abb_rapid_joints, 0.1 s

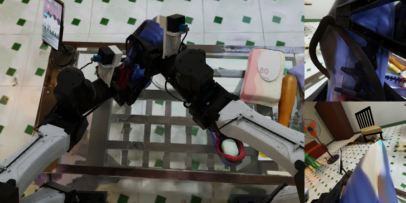R joints 44 92 58 29 5 24, 379 58 281, 78 62 -10, 53 -74 -40, 47. L joints -16 75 30 32 34 -4, 332 82 204, 61 -77 -19, -74 -64 19, 79. Camera 0 0 869, 35 6 -94, 2 -100 -5
T_ROB_R: MoveAbsJ [43.5,92.2,57.6,28.8,5.2,24.2], vmax, fine, tool0;
T_ROB_R: g_MoveTo 46.6;
T_ROB_L: MoveAbsJ [-16.4,75.0,29.7,31.9,34.3,-4.1], vmax, fine, tool0;
T_ROB_L: g_MoveTo 79.0;

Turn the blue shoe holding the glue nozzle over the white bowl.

T_ROB_R: MoveAbsJ [43.4,92.9,58.3,30.1,6.1,24.3], vmax, fine, tool0;
T_ROB_R: g_MoveTo 1.2;
T_ROB_L: MoveAbsJ [-16.3,75.0,29.7,31.9,34.2,-4.0], vmax, fine, tool0;
T_ROB_L: g_MoveTo 39.4;
